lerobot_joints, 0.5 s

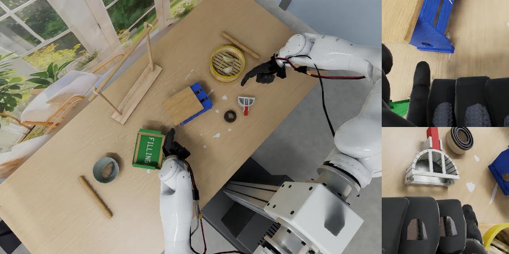R joints -56 -10 18 -80 59 13 37, 334 -350 113, 14 99 -1, -16 3 99, 86, tips -44 -105 179, -36 -221 184, 3 -140 115, 13 -136 104, 23 -130 90. L joints 71 -55 -41 -101 -89 36 47, 455 34 114, 63 -78 1, 2 0 -100, 29, tips -28 132 183, -27 183 185, -9 137 114, 2 136 103, 13 133 91. Camera 287 129 1130, 12 -16 -98, -75 -66 1
{"right_j1.pos": -56.2, "right_j2.pos": -9.9, "right_j3.pos": 17.6, "right_j4.pos": -79.9, "right_j5.pos": 58.5, "right_j6.pos": 12.7, "right_j7.pos": 36.7, "right_grip.pos": 90, "right_thumb_x.pos": -43.7, "right_thumb_y.pos": -105.0, "right_thumb_z.pos": 179.0, "right_index_x.pos": -35.8, "right_index_y.pos": -220.6, "right_index_z.pos": 184.2, "right_middle_x.pos": 3.4, "right_middle_y.pos": -139.5, "right_middle_z.pos": 114.5, "right_ring_x.pos": 12.7, "right_ring_y.pos": -136.3, "right_ring_z.pos": 103.7, "right_little_x.pos": 22.7, "right_little_y.pos": -130.2, "right_little_z.pos": 90.5, "left_j1.pos": 70.7, "left_j2.pos": -54.6, "left_j3.pos": -40.7, "left_j4.pos": -100.8, "left_j5.pos": -88.8, "left_j6.pos": 35.7, "left_j7.pos": 46.9, "left_grip.pos": 31, "left_thumb_x.pos": -28.4, "left_thumb_y.pos": 132.3, "left_thumb_z.pos": 182.9, "left_index_x.pos": -27.3, "left_index_y.pos": 182.5, "left_index_z.pos": 185.2, "left_middle_x.pos": -8.7, "left_middle_y.pos": 136.8, "left_middle_z.pos": 113.8, "left_ring_x.pos": 2.0, "left_ring_y.pos": 135.7, "left_ring_z.pos": 103.1, "left_little_x.pos": 12.9, "left_little_y.pos": 132.6, "left_little_z.pos": 90.6}

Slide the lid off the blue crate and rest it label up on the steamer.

{"right_j1.pos": -56.2, "right_j2.pos": -9.9, "right_j3.pos": 17.6, "right_j4.pos": -79.9, "right_j5.pos": 58.5, "right_j6.pos": 12.7, "right_j7.pos": 36.7, "right_grip.pos": 92, "right_thumb_x.pos": -43.2, "right_thumb_y.pos": -105.2, "right_thumb_z.pos": 179.1, "right_index_x.pos": -35.2, "right_index_y.pos": -220.1, "right_index_z.pos": 184.4, "right_middle_x.pos": 3.4, "right_middle_y.pos": -139.5, "right_middle_z.pos": 114.5, "right_ring_x.pos": 12.8, "right_ring_y.pos": -136.3, "right_ring_z.pos": 103.7, "right_little_x.pos": 22.6, "right_little_y.pos": -130.2, "right_little_z.pos": 90.4, "left_j1.pos": 65.7, "left_j2.pos": -61.5, "left_j3.pos": -39.1, "left_j4.pos": -93.1, "left_j5.pos": -88.5, "left_j6.pos": 37.5, "left_j7.pos": 48.2, "left_grip.pos": 29, "left_thumb_x.pos": -28.4, "left_thumb_y.pos": 132.2, "left_thumb_z.pos": 183.0, "left_index_x.pos": -27.3, "left_index_y.pos": 182.6, "left_index_z.pos": 185.2, "left_middle_x.pos": -8.7, "left_middle_y.pos": 136.8, "left_middle_z.pos": 113.8, "left_ring_x.pos": 2.0, "left_ring_y.pos": 135.7, "left_ring_z.pos": 103.1, "left_little_x.pos": 12.9, "left_little_y.pos": 132.6, "left_little_z.pos": 90.6}
